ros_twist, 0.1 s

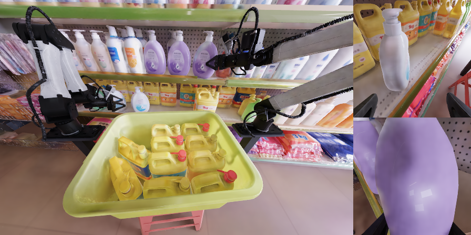R 293 -230 402, 74 64 -20, 65 -76 0, 62. L 299 338 147, 49 -82 -29, -86 -51 2, 94. Camera -326 -5 495, 79 -5 -61, -5 -100 2

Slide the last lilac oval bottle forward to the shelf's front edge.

right_twist: {linear: {x: 0.002, y: 0.003, z: -0.001}, angular: {x: 0.00, y: 0.00, z: 0.00}}
right_gripper: {position: 0.022}
left_twist: {linear: {x: 0.000, y: 0.000, z: 0.000}, angular: {x: 0.00, y: 0.00, z: 0.00}}
left_gripper: {position: 0.094}
